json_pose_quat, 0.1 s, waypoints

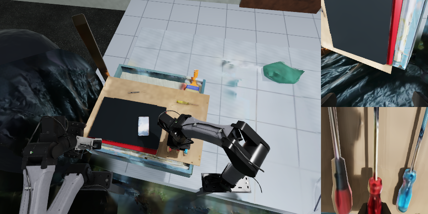R 156 -101 36, -3 -1 -100, -15 -99 2, 16. L 150 306 181, 49 -7 -87, -86 12 -50, 92. Camera -100 -36 914, 47 2 -88, 2 -100 -2
{"right": {"position": [0.156, -0.101, 0.036], "rotation": [0.008, 0.997, -0.077, -0.016], "gripper": 0.016}, "left": {"position": [0.150, 0.306, 0.181], "rotation": [0.168, -0.635, 0.728, -0.196], "gripper": 0.092}}

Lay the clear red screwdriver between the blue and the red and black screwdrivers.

{"right": {"position": [0.156, -0.100, 0.024], "rotation": [0.002, 0.997, -0.083, -0.004], "gripper": 0.011}, "left": {"rotation": [0.168, -0.638, 0.727, -0.190]}}
